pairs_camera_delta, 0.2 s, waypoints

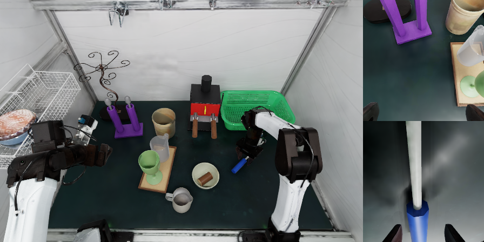R 295 182 833, -7 83 55, 67 44 -59, 47. L -296 96 623, 15 -2 99, 98 17 -14, 94. Camera 792, -1 -65 -76

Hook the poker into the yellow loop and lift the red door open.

R: position x=+0 y=-27 z=-20 rotation rx=+11.8 ry=+9.9 rz=-4.5 grip=+7 | L: position x=+0 y=+0 z=+0 grip=-1
